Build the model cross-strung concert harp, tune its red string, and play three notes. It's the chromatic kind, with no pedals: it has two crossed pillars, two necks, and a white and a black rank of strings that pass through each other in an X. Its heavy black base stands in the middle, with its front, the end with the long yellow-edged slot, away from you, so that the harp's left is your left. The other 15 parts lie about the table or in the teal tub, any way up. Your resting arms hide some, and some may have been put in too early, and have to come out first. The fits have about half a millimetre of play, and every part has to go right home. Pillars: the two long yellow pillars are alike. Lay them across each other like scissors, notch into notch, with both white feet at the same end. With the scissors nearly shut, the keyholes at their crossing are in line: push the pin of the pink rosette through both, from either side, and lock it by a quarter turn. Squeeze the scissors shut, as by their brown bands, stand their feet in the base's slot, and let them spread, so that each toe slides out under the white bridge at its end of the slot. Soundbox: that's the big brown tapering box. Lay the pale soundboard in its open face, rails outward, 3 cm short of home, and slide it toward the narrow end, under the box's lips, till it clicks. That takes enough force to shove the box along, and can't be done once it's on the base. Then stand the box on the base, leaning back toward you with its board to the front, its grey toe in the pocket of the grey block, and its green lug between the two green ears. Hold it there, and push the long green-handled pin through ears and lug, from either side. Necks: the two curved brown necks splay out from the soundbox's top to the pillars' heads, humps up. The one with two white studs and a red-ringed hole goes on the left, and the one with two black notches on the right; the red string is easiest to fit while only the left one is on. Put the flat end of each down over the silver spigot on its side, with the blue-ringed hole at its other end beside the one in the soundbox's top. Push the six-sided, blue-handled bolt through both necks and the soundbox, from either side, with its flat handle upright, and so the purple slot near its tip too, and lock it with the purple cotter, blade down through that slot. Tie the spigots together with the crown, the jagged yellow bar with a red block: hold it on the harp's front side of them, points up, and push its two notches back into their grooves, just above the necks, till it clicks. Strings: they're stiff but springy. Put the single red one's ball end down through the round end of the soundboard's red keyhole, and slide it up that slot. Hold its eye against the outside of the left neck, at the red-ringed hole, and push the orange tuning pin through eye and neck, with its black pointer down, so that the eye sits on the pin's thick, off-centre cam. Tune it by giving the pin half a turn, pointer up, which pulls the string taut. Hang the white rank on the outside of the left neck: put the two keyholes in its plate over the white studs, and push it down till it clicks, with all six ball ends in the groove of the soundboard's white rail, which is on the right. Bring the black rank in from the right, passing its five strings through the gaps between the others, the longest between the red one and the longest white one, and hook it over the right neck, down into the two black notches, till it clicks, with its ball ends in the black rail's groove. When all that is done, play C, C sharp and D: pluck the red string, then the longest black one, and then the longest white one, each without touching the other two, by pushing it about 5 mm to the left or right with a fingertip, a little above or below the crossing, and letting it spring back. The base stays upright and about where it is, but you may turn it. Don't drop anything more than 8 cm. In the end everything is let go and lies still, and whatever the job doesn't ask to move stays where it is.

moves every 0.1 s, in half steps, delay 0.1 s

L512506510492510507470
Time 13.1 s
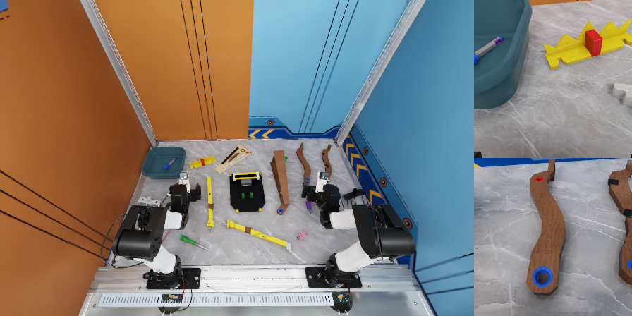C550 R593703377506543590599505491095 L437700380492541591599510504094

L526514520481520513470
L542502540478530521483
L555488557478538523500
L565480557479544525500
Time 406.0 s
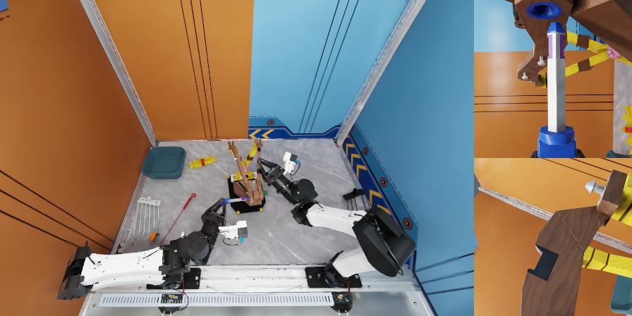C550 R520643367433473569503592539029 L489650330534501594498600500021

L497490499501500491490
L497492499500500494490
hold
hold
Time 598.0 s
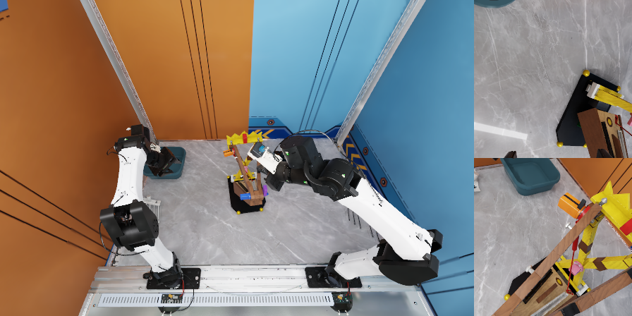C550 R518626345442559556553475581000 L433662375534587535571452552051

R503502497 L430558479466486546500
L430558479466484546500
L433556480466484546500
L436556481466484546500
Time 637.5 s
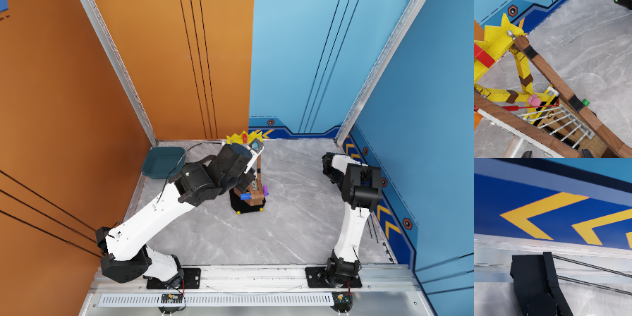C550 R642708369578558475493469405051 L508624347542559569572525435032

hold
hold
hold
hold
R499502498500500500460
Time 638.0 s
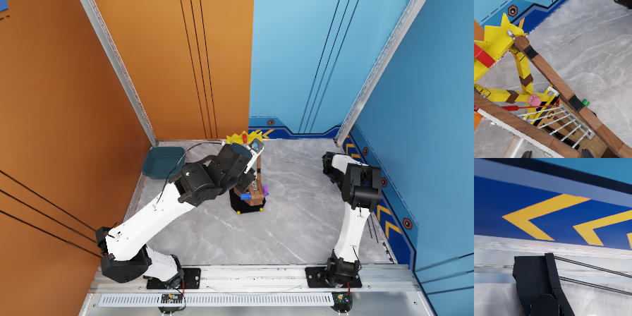C550 R643707370578558475493469405051 L508624347542559569572525435032

R499502498500500500460
R499502498498500501467
R499502498498500501488
hold
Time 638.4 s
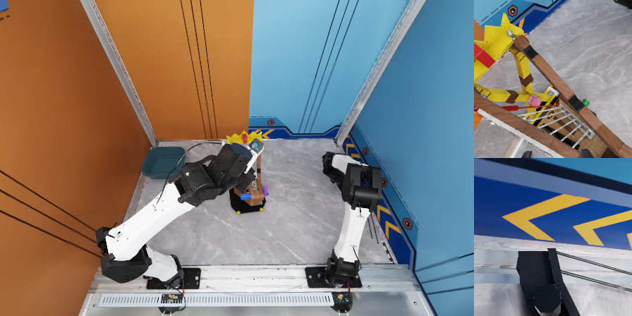C550 R643707370578558475493469405001 L508624347542559569572525435032

hold
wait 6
R482488498498502501500
R463474497496504501500
R448462502
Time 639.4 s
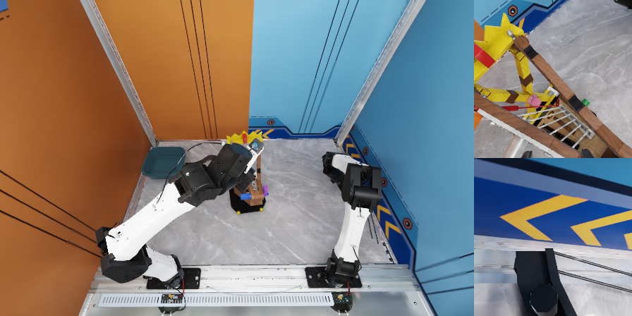C550 R642706370578557474492468405000 L508624347542559569572525435032

R436462506
R435466502494504502500
R437474497493506505500
R450490493491506505500
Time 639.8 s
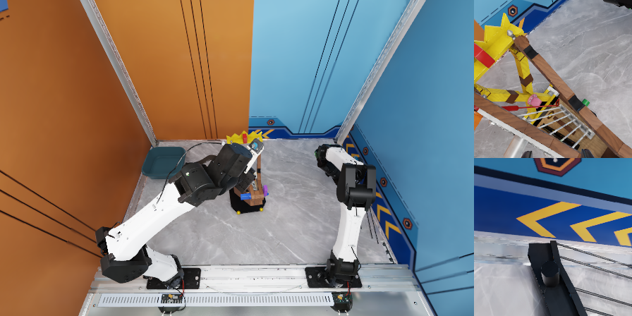C550 R634696374579557478493472404000 L508624347542559569572525435032

R462508488489506506500
R472518489489506506500
R478522491492506507500
R478522497494504506500
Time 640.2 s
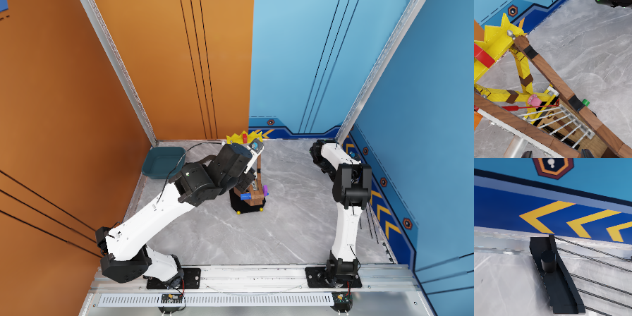C550 R629692375580556477493471404000 L508624347542559569572525435032

R476520498496502506500
R478522499496502506500
R483526495494504506500
R487526494494504506500
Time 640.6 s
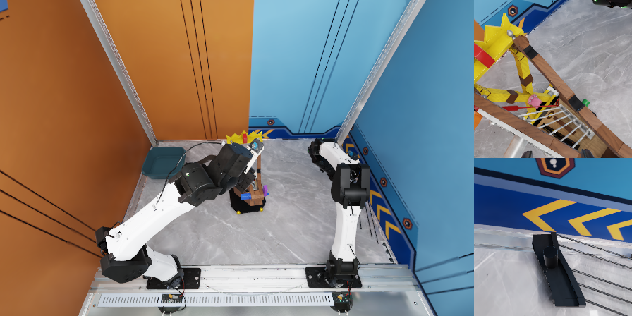C550 R627691376580556478494472404000 L508624347542559569572525435032

R491528493494504506500
R491530493493504505500
R491530493493504505500
R491526493493504505500
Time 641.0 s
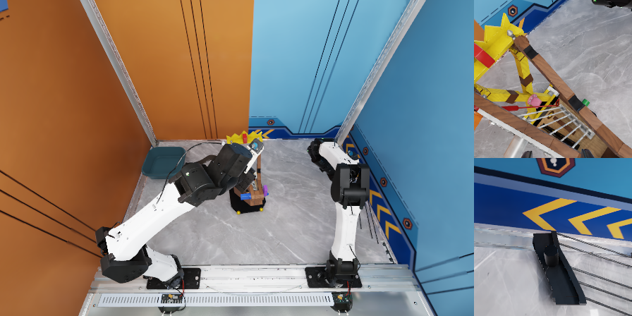C550 R627692376579557477493471404000 L508624347542559569572525435032

R494516494495502504500
R495504498
hold
hold
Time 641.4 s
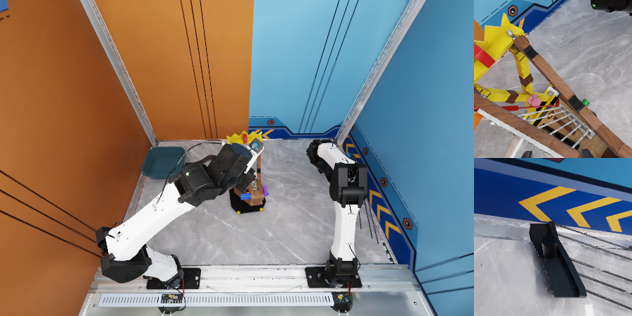C550 R626695375578558475492469405000 L508624347542559569572525435032

hold
hold
R511506502500500506540
R520514501498500513540
R530516502498502518534
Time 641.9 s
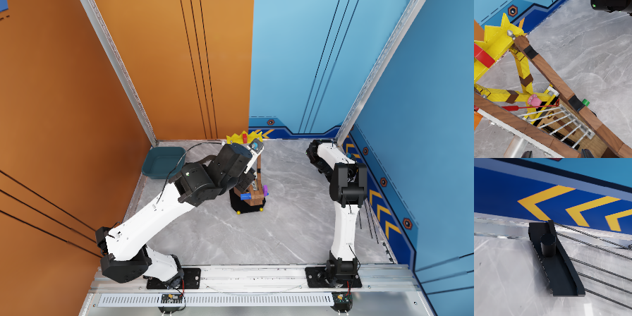C550 R625695375577558474493468406027 L508624347542559569572525435032

R539518501499504520509
R542516499499504522505
R539516503501502521500
R525510506504500516500
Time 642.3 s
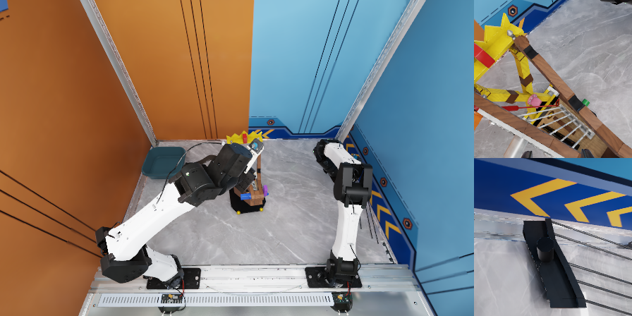C550 R631697373571564470492465407048 L508624347542559569572525435032

R522508509503500514500
R521506510504498511500
R524506508504500511500
R521508505503500509500
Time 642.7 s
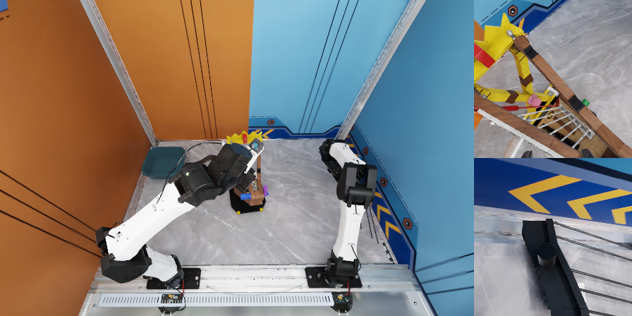C550 R633699373566568469494464407048 L508624347542559569572525435032

R521506505503500508500
R520504508505500507500
R522504509505502507500
R526504508504502505500
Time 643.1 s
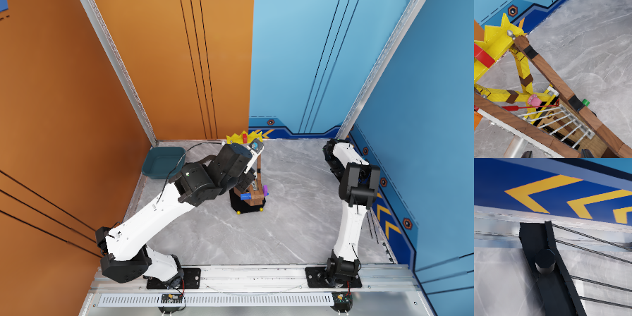C550 R635699372563570468494463407048 L508624347542559569572525435032

R522506507
R515508505
R509508507
R507508508
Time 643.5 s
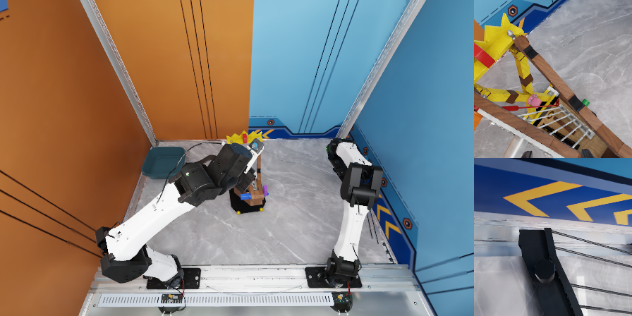C550 R638699372562572467493464407048 L508624347542559569572525435032

R509506507
R509506507
R506504506
R506504504
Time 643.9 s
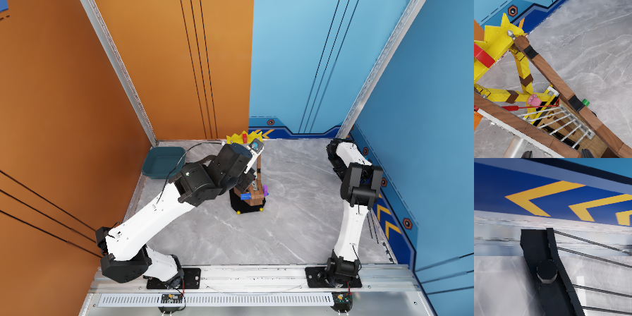C550 R638699373561572468493464407048 L508624347542559569572525435032

R503502503
hold
hold
hold
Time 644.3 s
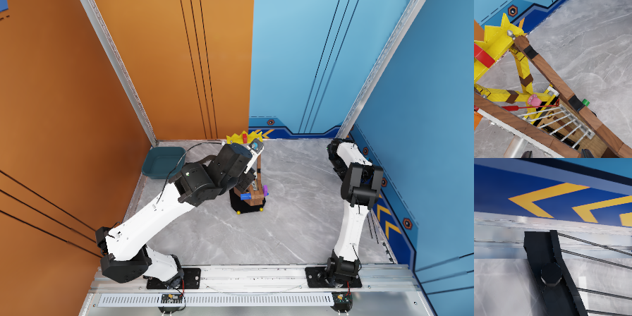C550 R639700373561572469494465407048 L508624347542559569572525435032

hold
R508510499502500499500
R516520498
R523528494
R525532487
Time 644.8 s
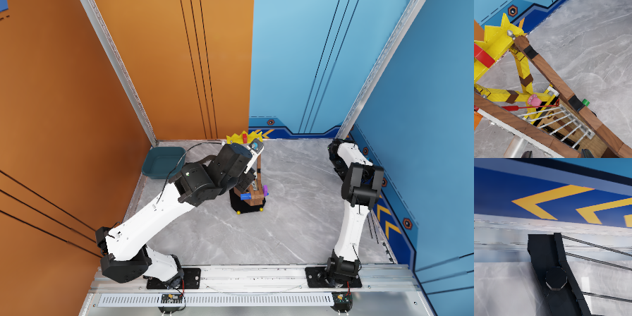C550 R640701374561573470494466406048 L508624347542559569572525435032

R522530485
R518526485
R515518488
R512510493
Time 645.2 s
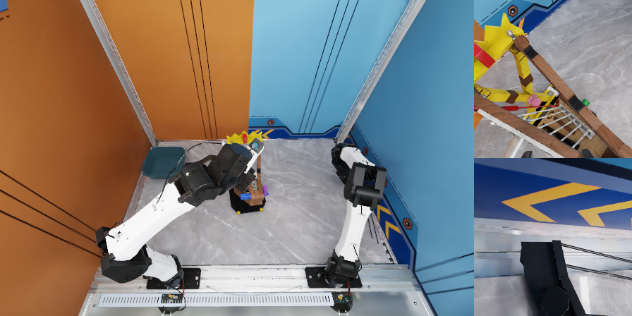C550 R643707371560573468493464407048 L508624347542559569572525435032

R513502495
R511500496
R512500491
R512500491
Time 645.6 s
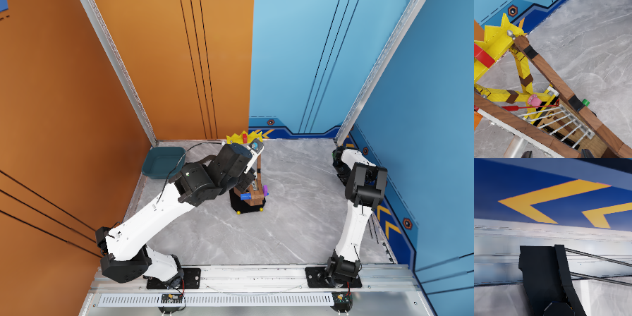C550 R645709371560573468494465407048 L508624347542559569572525435032

R511498490
R511498490501500497500
R508492493
R506490494
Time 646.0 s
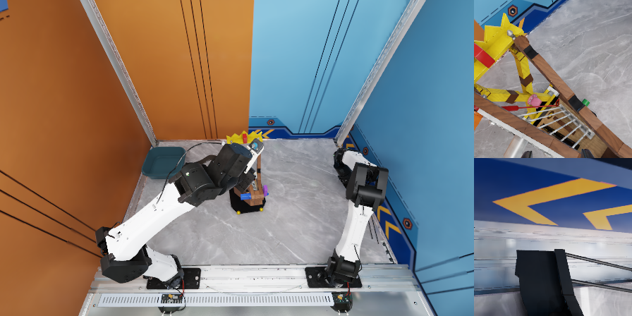C550 R646711370560573468494464407048 L508624347542559569572525435032

R504490494
R504490492
R502490493
R502490493
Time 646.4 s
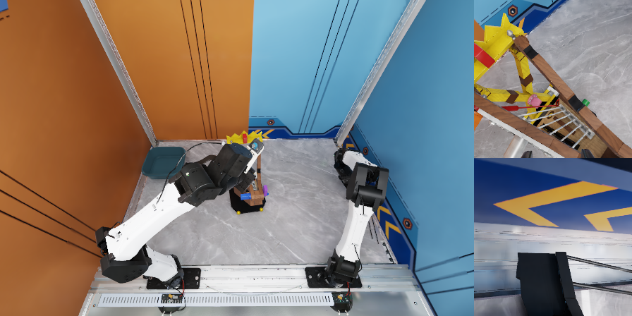C550 R647711370560573468494464407048 L508624347542559569572525435032

R502488493
R501488496
R501490497
R500490500
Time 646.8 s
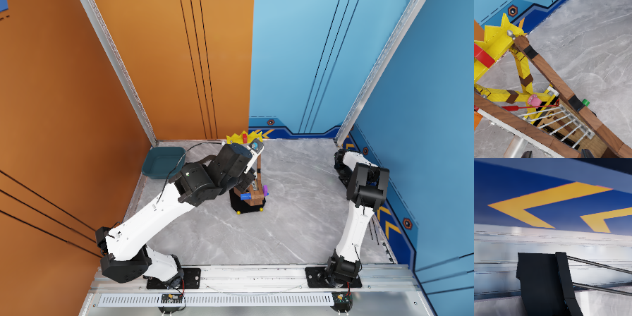C550 R647711369561573468494464407048 L508624347542559569572525435032

R499490503
R499492503
R499492503
R499494503
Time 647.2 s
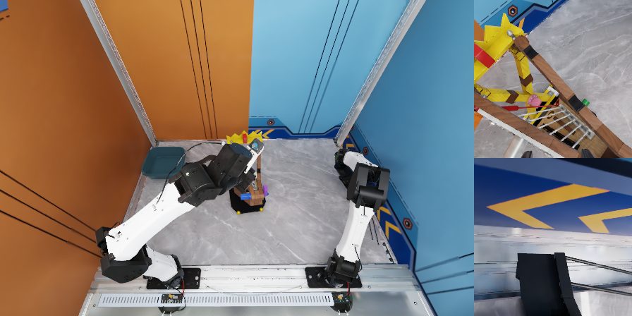C550 R647711369561573468494465407048 L508624347542559569572525435032

R499496503
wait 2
R500498500
R503498497502502499500
R504498494
R503496490
R503500490
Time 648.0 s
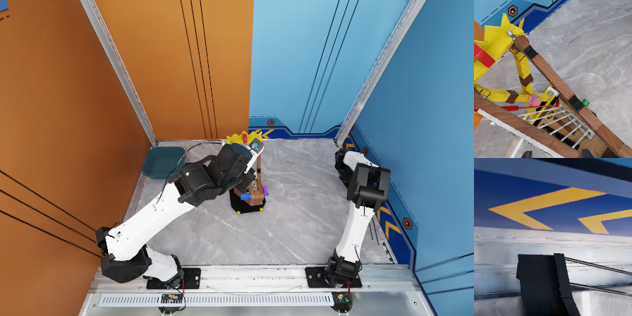C550 R647710369561573469494465406048 L508624347542559569572524435032

R504504492
R504506494
R504508494
R504508494
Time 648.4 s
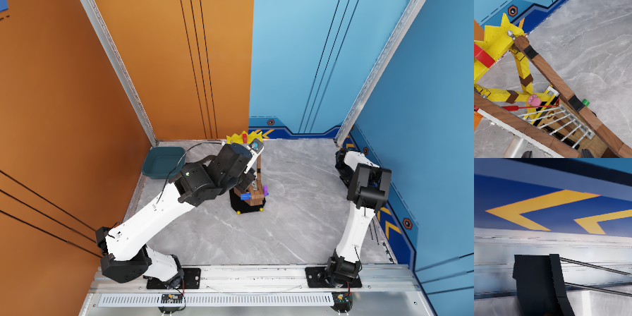C550 R647709368561573469493466406048 L508624347542559569572524435032

R503506497
hold
hold
hold
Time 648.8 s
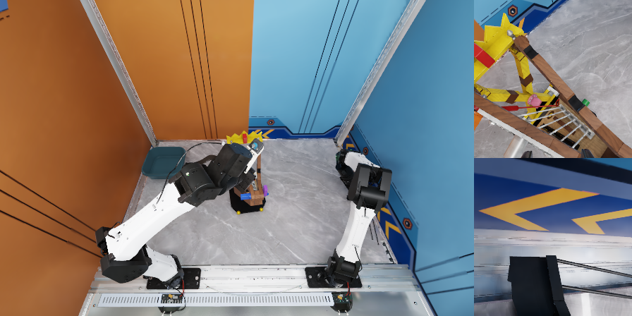C550 R648710367561573468493466406048 L508624347542559569572524435032

hold
hold
R500498500500502500460
R500498500500502500460
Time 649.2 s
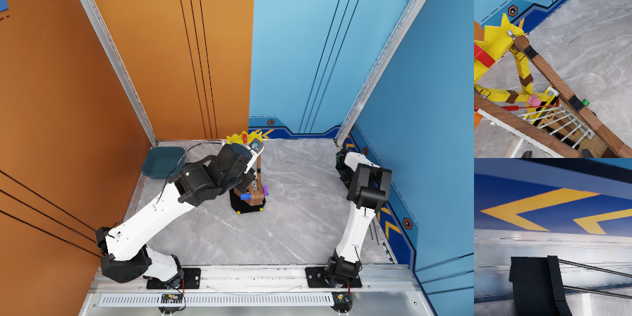C550 R648710368561573469493466406038 L508624347542559569572524435032

R500498500500502500472
R500498500500500500485
R500498500498500501485
R500500500498500501485
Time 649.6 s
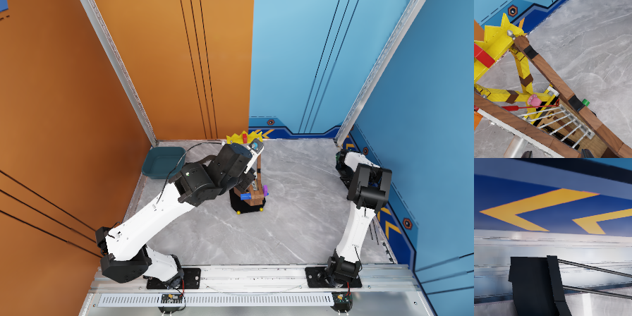C550 R648710367561573469492466406017 L508624347542559569572524435032

hold
hold
hold
hold
hold
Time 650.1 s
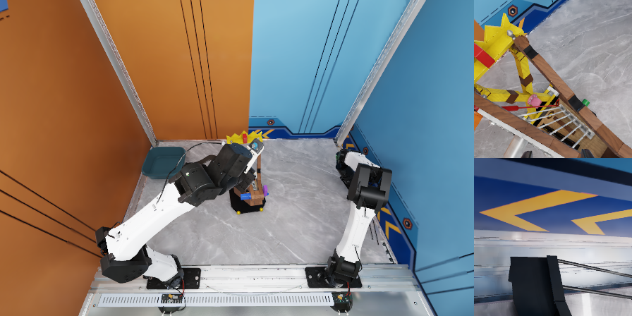C550 R648710368561573468492466406017 L508624347542559569572524435032

hold
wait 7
R496480495496500501490
R494458489494500502490
R491440493497502503490
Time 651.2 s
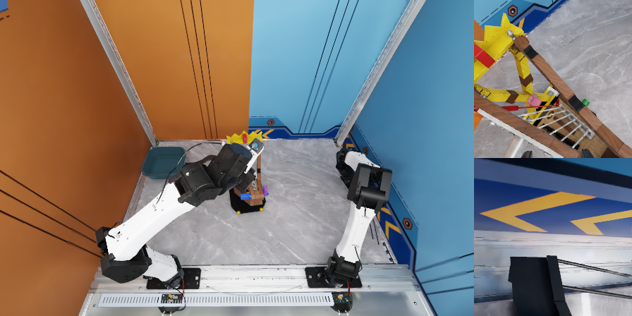C550 R648708367561573468493465407017 L508624347542559569572524435032

R487430494499502504490
R474426505512502509490
R460424512524502515490
R445422518535502519490
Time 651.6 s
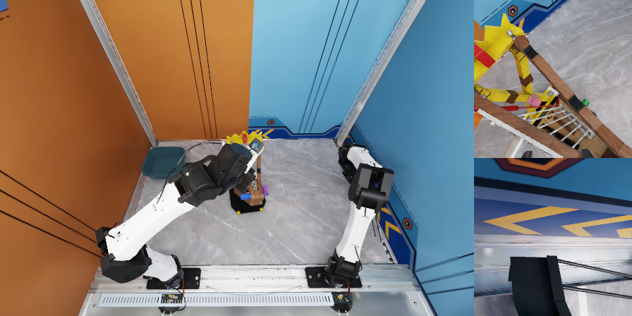C550 R647701368558575467492466406017 L508624347542559569572524435032

R431418527543502525490
R421420533548500527490
R416424533547498530490
R413424530548496532490
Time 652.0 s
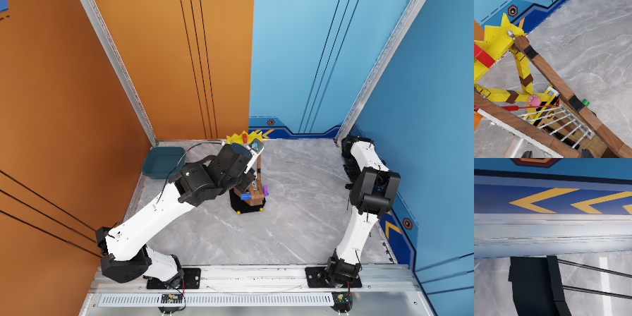C550 R639691372549585482493483402017 L508624347542559569572524435032

R411424530546496534490
R408422527546494534490
R406418528547492536490
R404412524549490535490
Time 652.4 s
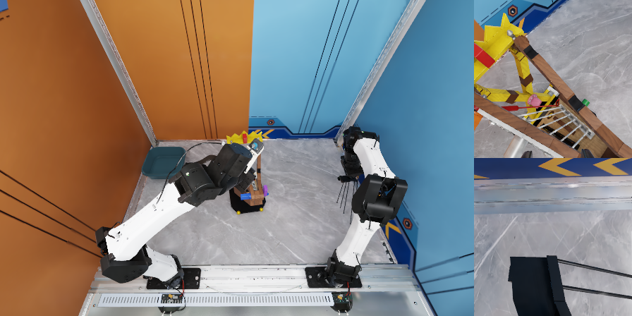C550 R627681375536593500496502400017 L508624347542559569572524435032

R403408520549490535490
R404404522549488535490
R402404523550486537490
R405410532553482534490
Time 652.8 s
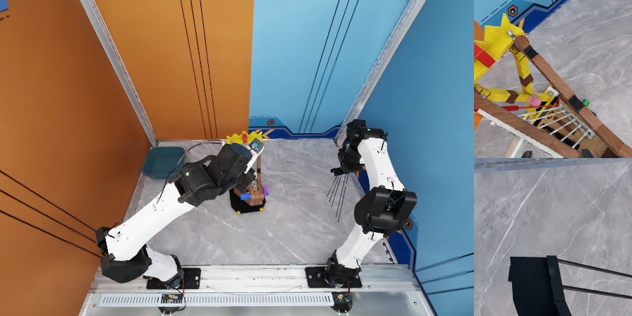C550 R616670376522596518497519402017 L508624347542559569572524435032

R411410541558482532490
R418418555562480529490
R423430564563480526490
R427440569563478526490
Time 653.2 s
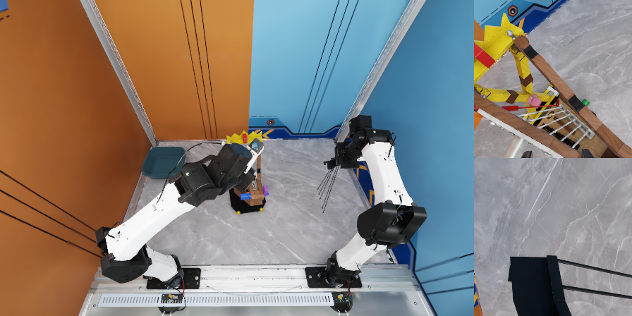C550 R603658378505591540498541409017 L508624347542559569572524435032

R428440571564476524490
R427430569568476522490
R426418565571474521490
R425408557573472520490
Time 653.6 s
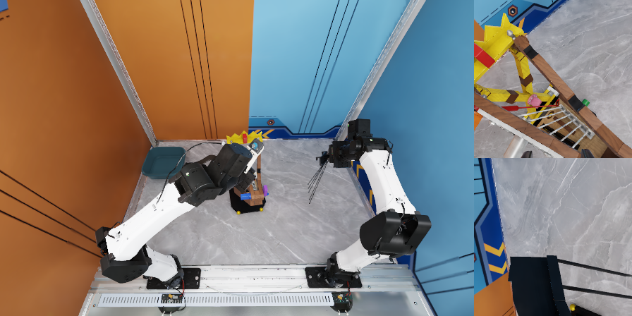C550 R595656383492582557499557418017 L508624347542559569572524435032

R425402551573470520490
R426396542573468520490
R423392534575468518490
R423390522575466518490
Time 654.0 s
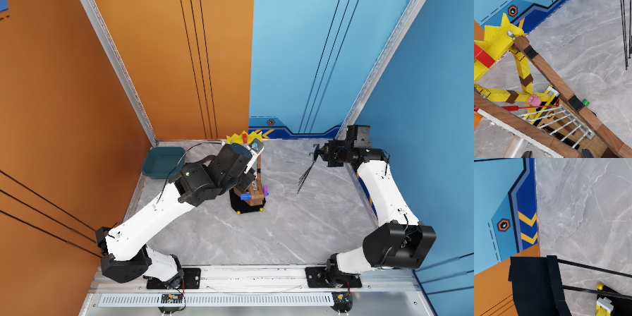C550 R587652386479567571499573432017 L508624347542559569572524435032

R420386514574464516490
R422384503576462515490
R423380492576462515490
R422384477575460513490
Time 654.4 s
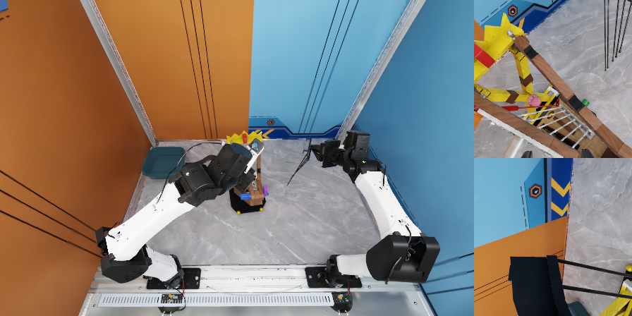C550 R578646386464548580500586448017 L508624347542559569572524435032

R423382469576460511490
R425384459576460509490
R435392456571462508490
R444400459564468506490
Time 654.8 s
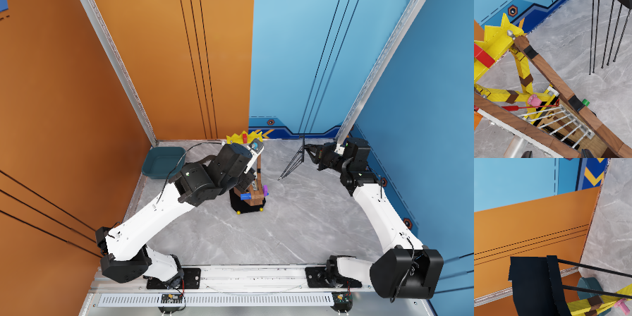C550 R569641382450529582499594467017 L508624347542559569572524435032

R453410458559472504490
R458418460552474502490
R462426461547478500490
R467430463545480501490
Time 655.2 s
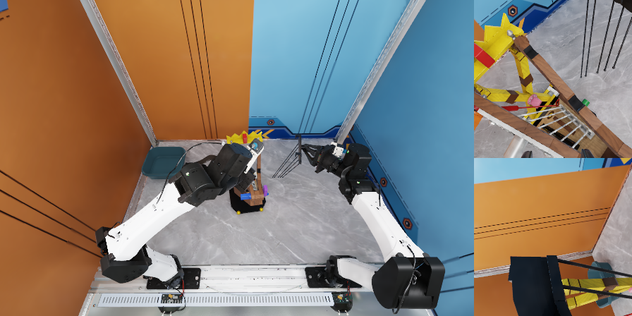C550 R565637378442516580498598479017 L508624347542559569572524435032

R471436466542482499490
R473442467538484499490
R475446467536484500490
R474448465536484500490
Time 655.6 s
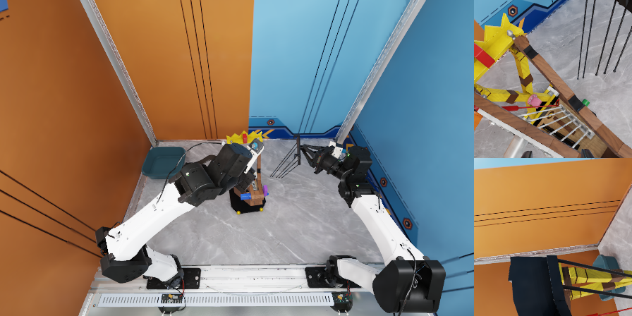C550 R563635376438511578498599485017 L508624347542559569572524435032

R477452466535486498490
R479450471533488498490
R480448475532490499490
R484448478531490497490
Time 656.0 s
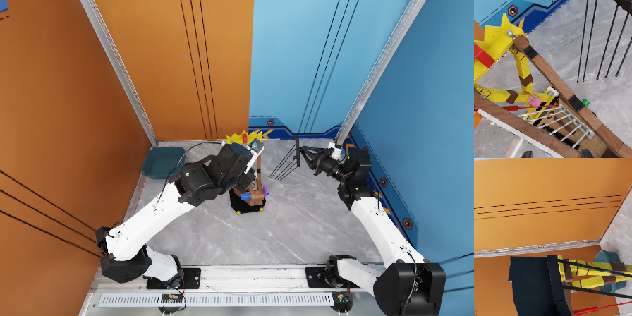C550 R561635374437509577498599487017 L508624347542559569572524435032

R486452480529492498490
R486452480529492498490
R486452480529492498490
R488454483529492498490
